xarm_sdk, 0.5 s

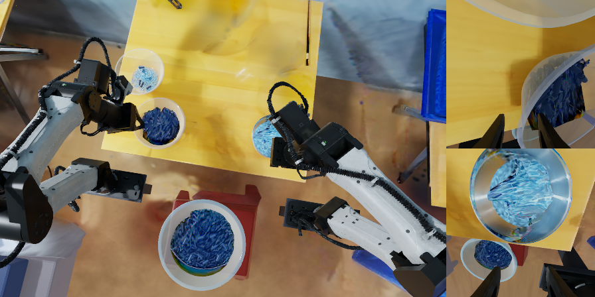R 137 -155 114, 5 11 -99, 7 -99 -10, 49. L 169 252 47, 5 -36 -93, 17 -92 36, 37. Camera 2 -9 849, 17 1 -98, 16 -99 2
right.set_servo_cartesian([137.3, -155.0, 113.9, -174.1, -3.3, 3.5])
right.set_gripper_position(439)
left.set_servo_cartesian([168.6, 251.9, 46.7, 159.0, 1.0, 10.0])
left.set_gripper_position(335)

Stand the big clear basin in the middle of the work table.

right.set_servo_cartesian([98.0, -131.3, 112.1, -175.2, -7.1, 21.3])
right.set_gripper_position(450)
left.set_servo_cartesian([155.3, 251.5, 104.7, 159.6, -0.7, 7.9])
left.set_gripper_position(348)
